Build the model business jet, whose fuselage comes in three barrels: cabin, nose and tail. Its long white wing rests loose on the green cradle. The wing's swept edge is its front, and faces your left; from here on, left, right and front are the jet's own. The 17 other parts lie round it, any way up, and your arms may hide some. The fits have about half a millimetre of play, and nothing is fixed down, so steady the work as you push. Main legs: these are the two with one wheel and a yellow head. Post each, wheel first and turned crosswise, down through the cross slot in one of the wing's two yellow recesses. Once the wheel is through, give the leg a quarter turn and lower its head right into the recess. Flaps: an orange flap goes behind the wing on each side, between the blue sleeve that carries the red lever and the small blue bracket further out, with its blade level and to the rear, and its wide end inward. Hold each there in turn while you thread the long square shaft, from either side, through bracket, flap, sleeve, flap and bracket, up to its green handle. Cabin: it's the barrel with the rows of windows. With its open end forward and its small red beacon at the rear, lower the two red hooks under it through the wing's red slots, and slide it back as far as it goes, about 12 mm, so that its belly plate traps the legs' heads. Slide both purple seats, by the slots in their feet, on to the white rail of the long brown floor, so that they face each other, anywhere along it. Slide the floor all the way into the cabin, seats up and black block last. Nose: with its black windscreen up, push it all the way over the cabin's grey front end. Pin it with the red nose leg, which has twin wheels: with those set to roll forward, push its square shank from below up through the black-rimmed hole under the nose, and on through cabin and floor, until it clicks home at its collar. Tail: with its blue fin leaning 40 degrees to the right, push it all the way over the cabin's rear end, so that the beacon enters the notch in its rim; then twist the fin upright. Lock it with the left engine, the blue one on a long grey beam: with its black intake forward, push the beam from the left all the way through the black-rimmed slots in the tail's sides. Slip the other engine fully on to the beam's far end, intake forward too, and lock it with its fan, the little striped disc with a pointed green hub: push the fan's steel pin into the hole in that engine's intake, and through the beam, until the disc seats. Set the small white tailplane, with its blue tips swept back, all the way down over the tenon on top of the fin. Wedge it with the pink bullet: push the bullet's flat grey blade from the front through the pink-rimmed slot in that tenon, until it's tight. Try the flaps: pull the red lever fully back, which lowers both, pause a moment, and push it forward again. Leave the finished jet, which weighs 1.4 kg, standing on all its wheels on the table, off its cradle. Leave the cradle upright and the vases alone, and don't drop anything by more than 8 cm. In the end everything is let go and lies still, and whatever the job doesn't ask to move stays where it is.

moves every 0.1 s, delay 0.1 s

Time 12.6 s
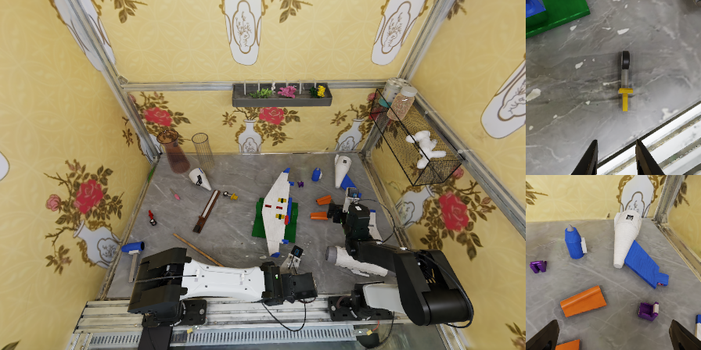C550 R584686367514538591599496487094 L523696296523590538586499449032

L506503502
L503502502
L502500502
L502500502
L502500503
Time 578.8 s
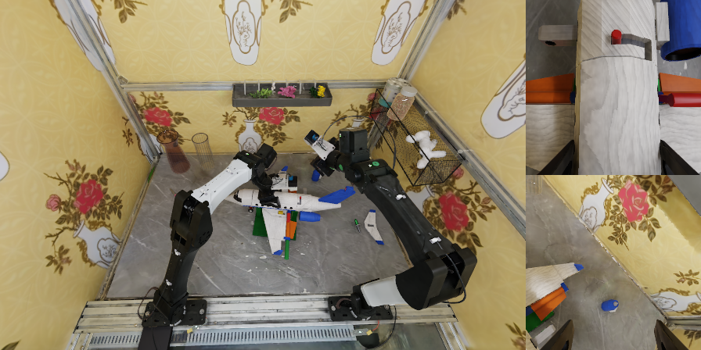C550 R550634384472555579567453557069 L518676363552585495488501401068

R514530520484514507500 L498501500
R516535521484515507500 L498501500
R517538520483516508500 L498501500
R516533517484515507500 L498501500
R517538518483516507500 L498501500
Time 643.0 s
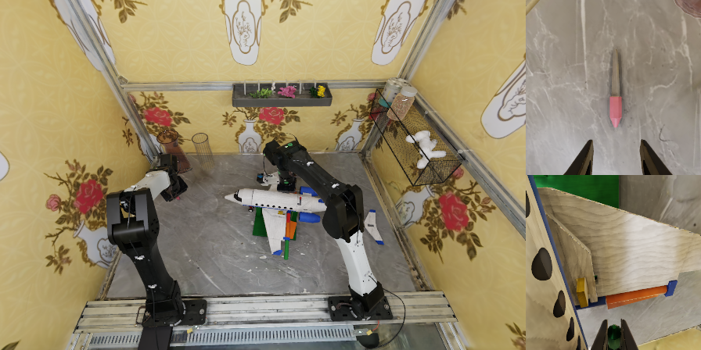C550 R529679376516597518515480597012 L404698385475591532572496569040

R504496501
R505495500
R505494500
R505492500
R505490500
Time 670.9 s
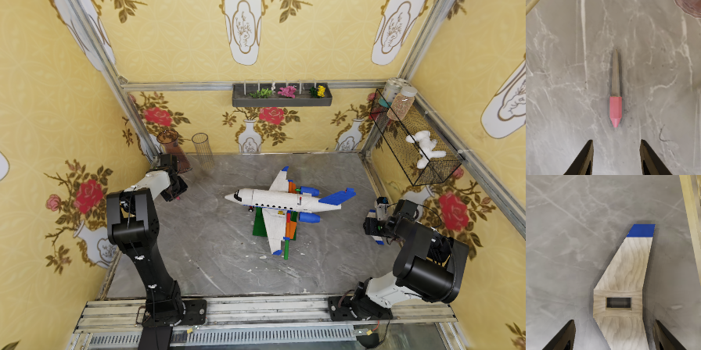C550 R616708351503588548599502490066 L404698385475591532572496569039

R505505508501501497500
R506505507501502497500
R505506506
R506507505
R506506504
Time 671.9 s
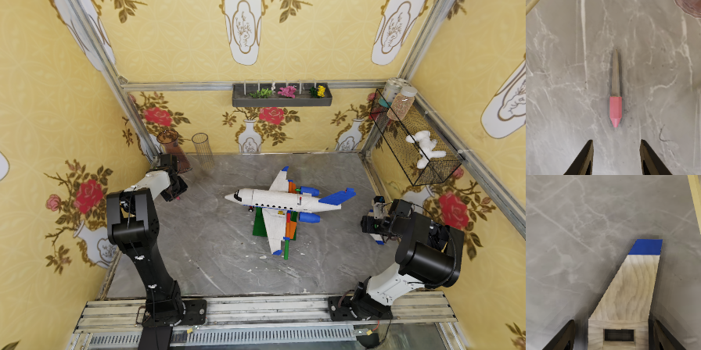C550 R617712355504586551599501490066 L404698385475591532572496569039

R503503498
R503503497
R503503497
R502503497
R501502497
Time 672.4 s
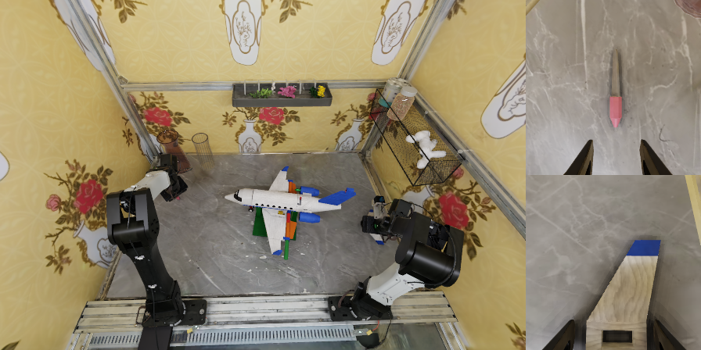C550 R617712355505586551599500490066 L404698385475591532572496569039

R500502498
R500502498
R500502498
R500502498
R500502498
R500502498
R500502498
R500502498
R500502498
R500502498499500500467
R500502498499500500467
R500502497499500500482
R500502497499500501487
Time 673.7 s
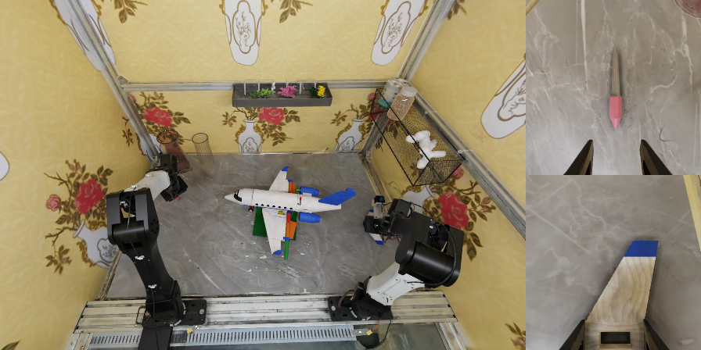C550 R617712355505586551599500489047 L404698385475591532572496569039

R500502497499499500487
R500502497499500500487
R500502497
R500502497
R499502498
R499502498
R499502498
R500502498
R499502498
R499502498
R499502498
R499502498
R500502498
R500502498
R500502498
R499491498
R499480498
R498475497
R498471497
R499469500
R501465505505499500490
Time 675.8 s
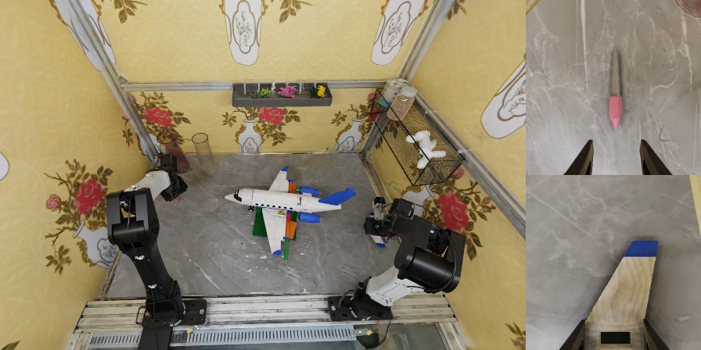C550 R616711350505590543599500488047 L404698385475591532572496569039

R502461509507499499490
R503458512509499498490
R503456511511499497490
R501454509511499497490
R501453508511499497490
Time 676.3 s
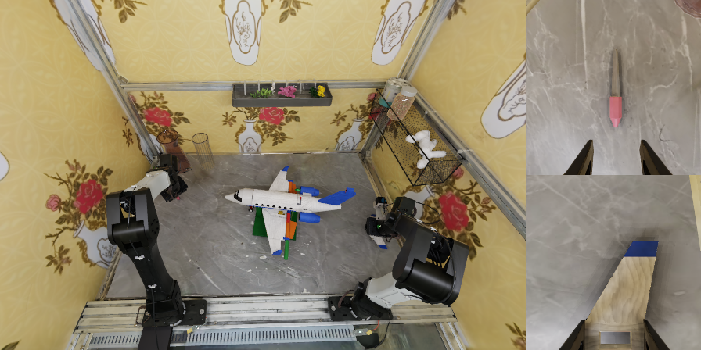C550 R614705347504591541599501488047 L404698385475591532572496569039

R500452508510499497490
R500453507510499498490
R499454506510499498490
R497451504510499498490
R496447502510499498490
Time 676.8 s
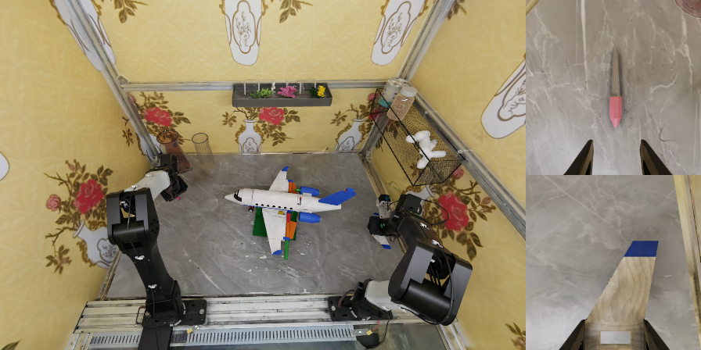C550 R613696343504591541599501488047 L404698385475591532572496569039

R495443501510499498490
R494443499510499498490
R492444499509498498490
R489446499508498499490
R488446500508498499490
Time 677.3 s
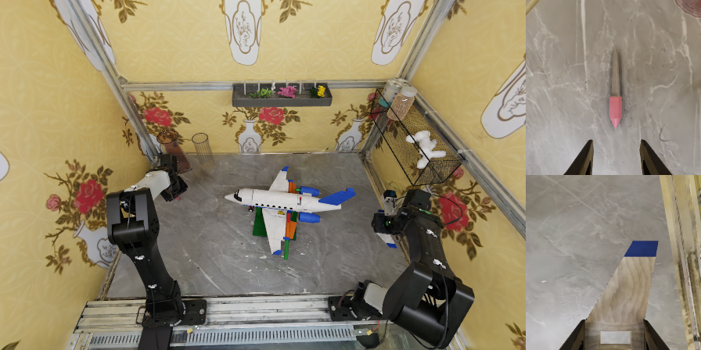C550 R611682340505591542599500488047 L404698385475591532572496569039

R487446499509499499490
R485446501509499499490
R484445502509499499490
R483445503509500499490
R483446503509500500490
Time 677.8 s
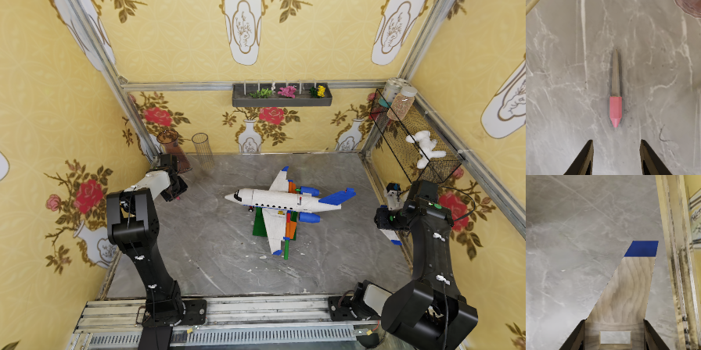C550 R606669338505591541599499490047 L404698385475591532572496569039

R482447502509501500490
R481447503509501500490
R480447503509502500490
R480448502509502501490
R480451503509502501490
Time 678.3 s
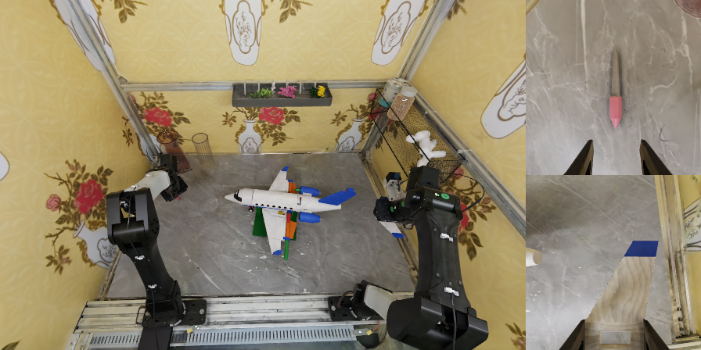C550 R600654337505590542600498491047 L404698385475591532572496569039

R479454503508502501490
R477455504508502502490
R478454504508503502490
R477454504509504502490
R476456504509504502490
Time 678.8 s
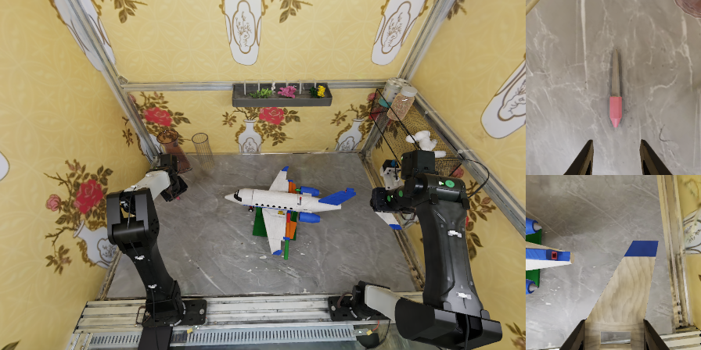C550 R592642338506590542600498491047 L404698385475591532572496569039

R475457504509504502490
R476458504509504503490
R475467515510505503490
R473477524510505504490
R477484526510505504490
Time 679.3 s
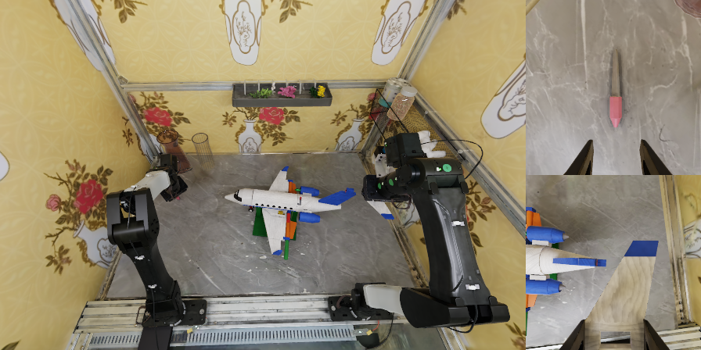C550 R582633342507590543600497492047 L404698385475591532572496569039

R485494531511505504490
R492496533514505505490
R495498534515504505490
R494499533514502505490
R494493529514502504490
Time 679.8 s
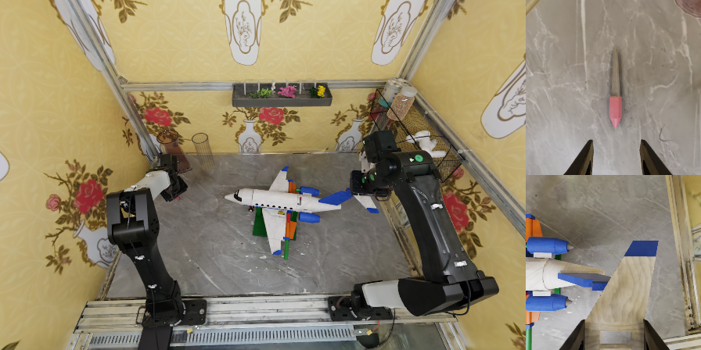C550 R579640349508591541599496489047 L404698385475591532572496569039

R494492524514501504490
R495492519513501504490
R495493516513501504490
R495490514513501505490
R496487513513501505490
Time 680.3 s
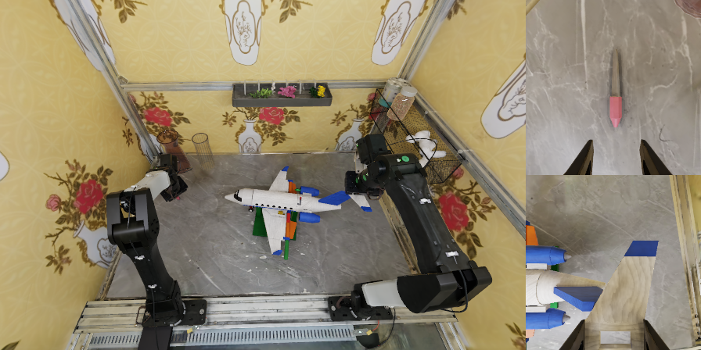C550 R579646353509591541599496488047 L404698385475591532572496569039

R495485512514501505490
R495488510512500505490
R494489509511500505490
R494489508510500505490
R494488508510500505490
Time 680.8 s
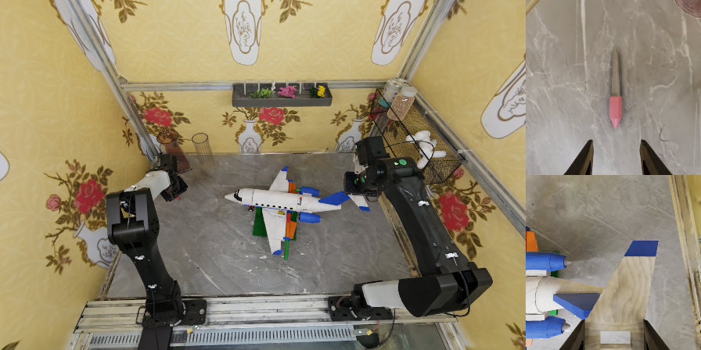C550 R579647355509589545599496487047 L404698385475591532572496569039

R494487507509500505490
R494485506509500505490
R494485506509500505490
R494485506509500505490
R494486505508500504490
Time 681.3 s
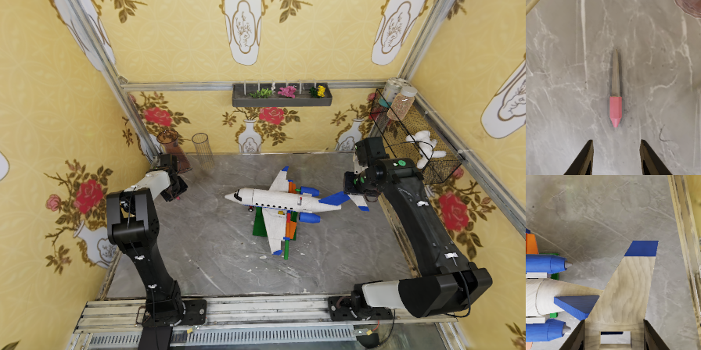C550 R578646356508588547599498487047 L404698385475591532572496569039

R496489503506500503490
R497492503505500502490
R498494502503500502490
R499496501
R500498500
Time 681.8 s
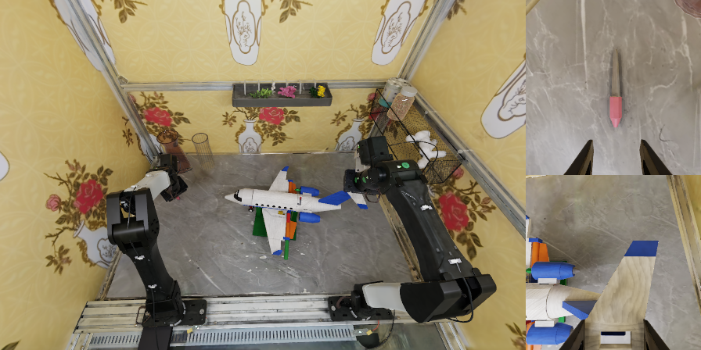C550 R577644357505586551599502487047 L404698385475591532572496569039

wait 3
R500500500
R500502500
R500503500
R501505500
R501506500
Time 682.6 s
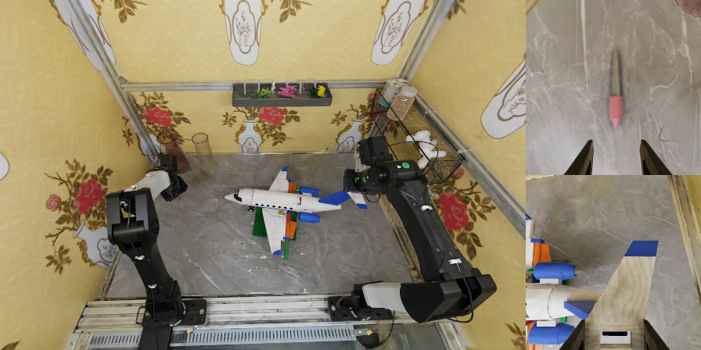C550 R577644357505585552599502487047 L404698385475591532572496569039

R501508500499500499490
R500506500
R500505500
R501503500
R501503499
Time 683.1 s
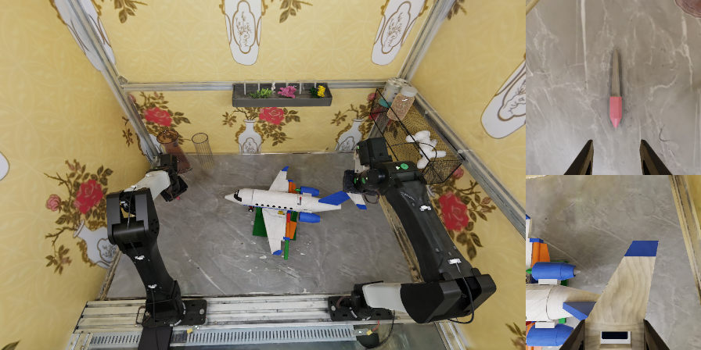C550 R577645357505585552599502487047 L404698385475591532572496569039

R501504499
R502503499
R502502499
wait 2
R500500500
R499500500500499500490
R498500500
R498501499
R498502499
R498503499
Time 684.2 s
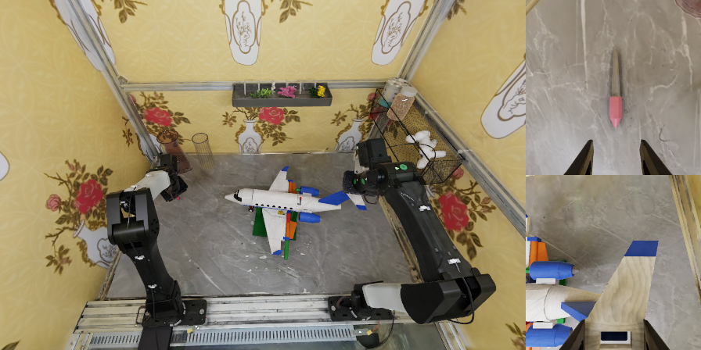C550 R577646357505586551599502487047 L404698385475591532572496569039

R498503500
R498502500
R498503500
R498504500
R498505500
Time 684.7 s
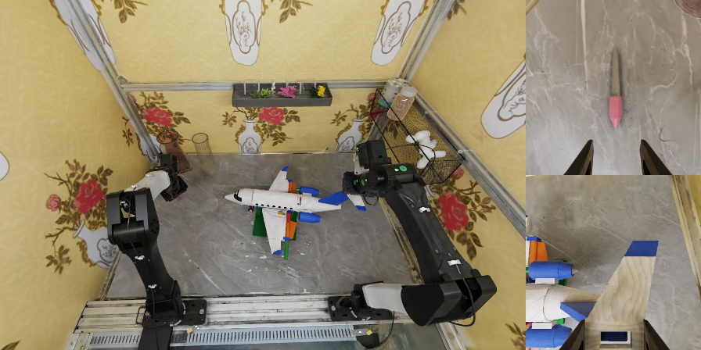C550 R577647357505585552599502487047 L404698385475591532572496569039

R498505500
R498506499
R498506499
R498505499
R498505499
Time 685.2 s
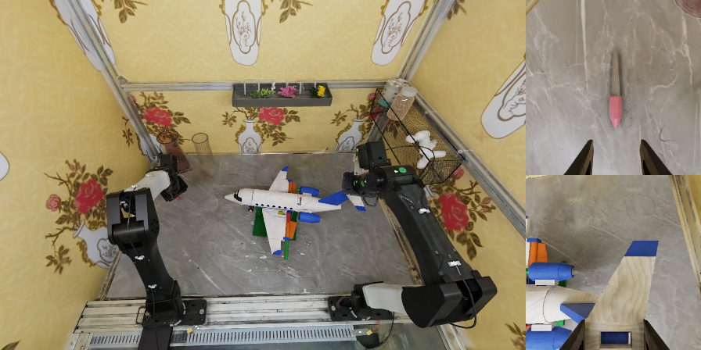C550 R577647357505585553599502487047 L404698385475591532572496569039

R498505499
R498505499
R498505499
R499504499
R499503499
R499502500
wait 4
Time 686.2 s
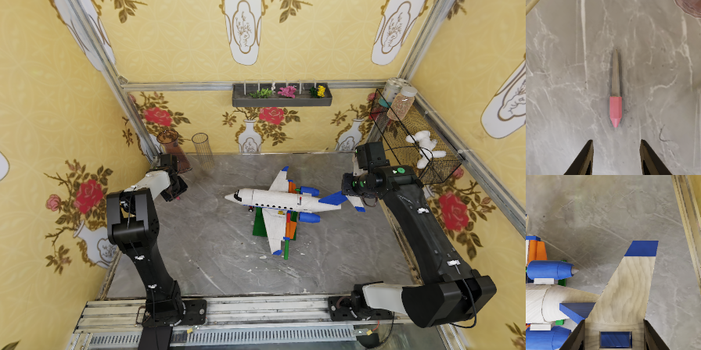C550 R577649357505586552599502487047 L404698385475591532572496569039

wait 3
R500501500
R500502500
R500504500
R500505500
R500504500
R500503500
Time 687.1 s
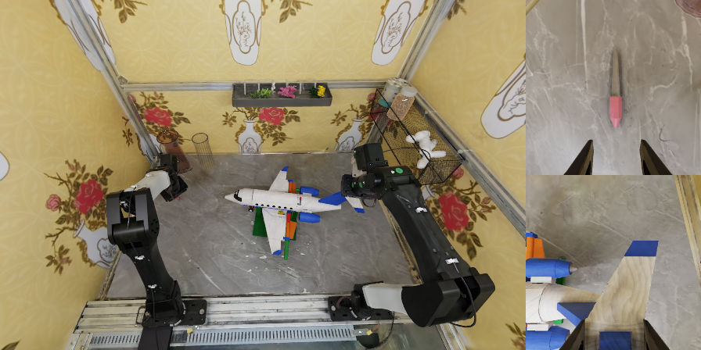C550 R577651356505586550599502487047 L404698385475591532572496569039

R500502501
R500501501
R500500501
R500501500
R500502500
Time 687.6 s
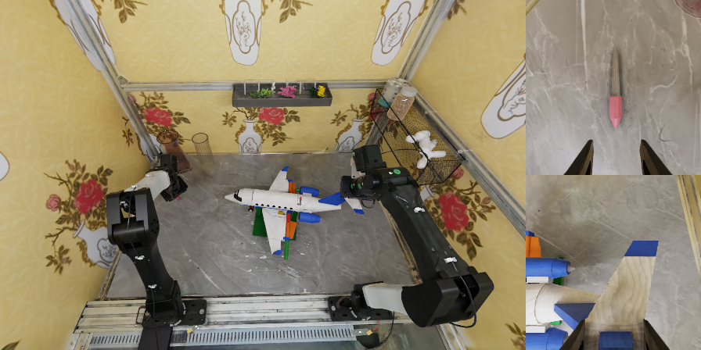C550 R577652356505586550599501487047 L404698385475591532572496569039

R499503500
R499502500
R499502500
R499502500
R499502500
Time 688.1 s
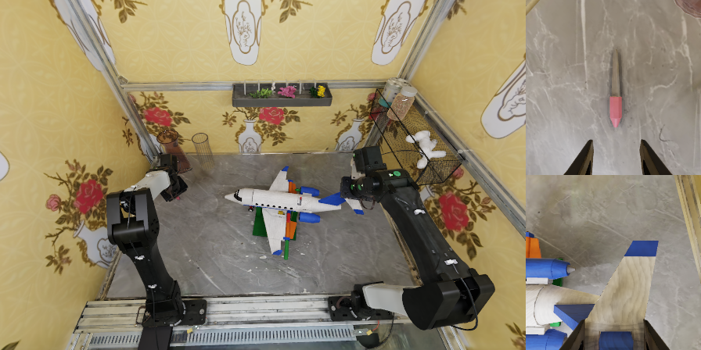C550 R577652356506586551599501487047 L404698385475591532572496569039

R499502500
hold
hold
hold
hold
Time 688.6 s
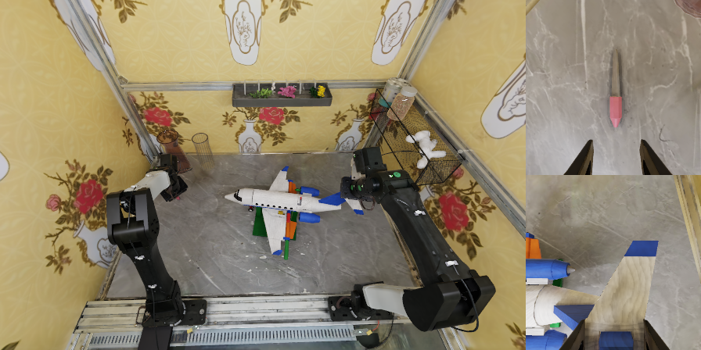C550 R577653356506585552599501487047 L404698385475591532572496569039

R501501500499500500520 L498510504499500501494
R502500500500501500520 L495521507498500503494
R502500500500500500515 L492529511498500503500
R503497501 L490533513498500504500
R503488502503501499500 L490524513500500504500
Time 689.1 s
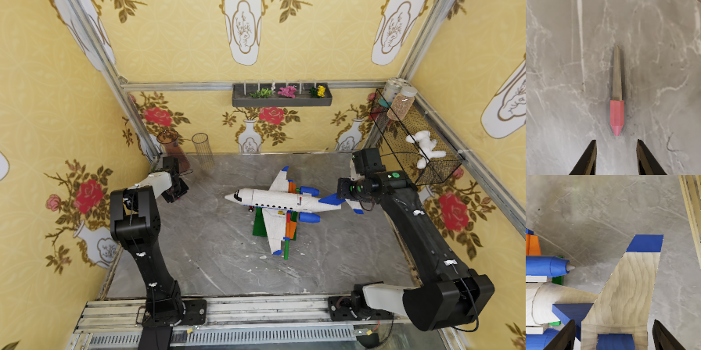C550 R576654356504586550599502488066 L404707385474592528572499569034

R503480502506501500500 L490514514502500504500
R504471502505501500500 L490507514503500504500
R506464502504502499500 L490506513503500503500
R506459502504501499500 L490507510502500503500
R506471500 L492506507
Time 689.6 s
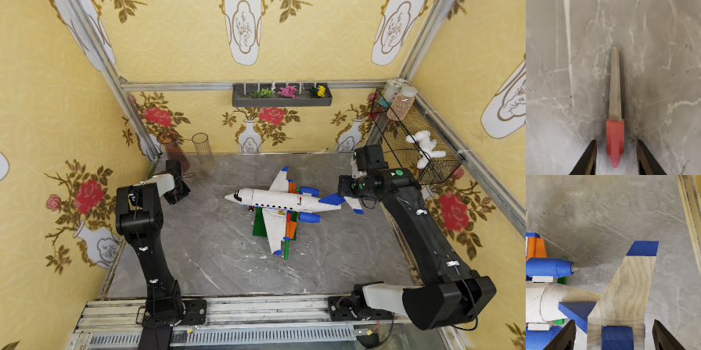C550 R576647357504585553599503488066 L402711388473592529572499569034

R507480497 L493503506
R507482497499502499500 L494502505
R506479499 L494503504
R506477500 L494502504
R506479498501502499500 L494503504
